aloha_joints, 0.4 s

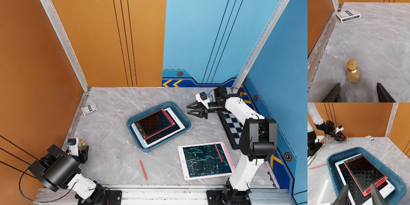R joints 1 108 85 -52 -76 -76, 378 -136 214, 4 97 -23, 100 -4 1, 36. L joints 59 92 14 32 51 38, 249 461 24, 89 -4 -45, -3 -100 3, 58. Camera -126 54 875, 64 0 -77, 0 -100 0
[1.032, 1.612, 0.237, 0.566, 0.898, 0.656, 0.61, 0.012, 1.890, 1.490, -0.909, -1.330, -1.333, 0.38]

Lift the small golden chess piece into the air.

[0.957, 1.778, 0.249, 0.822, 0.817, 0.553, 0.60, 0.012, 1.890, 1.490, -0.909, -1.330, -1.333, 0.38]
